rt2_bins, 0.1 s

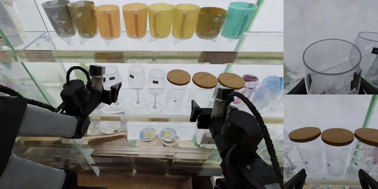R 267 -210 132, 99 1 -13, 1 -100 -1, 93. L 371 147 135, 92 -38 -8, -38 -93 0, 75. Camera -88 0 513, 72 4 -69, 4 -100 -1

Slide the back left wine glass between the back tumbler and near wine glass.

0 128 128 128 128 128 128 0 128 128 128 128 128 128 17
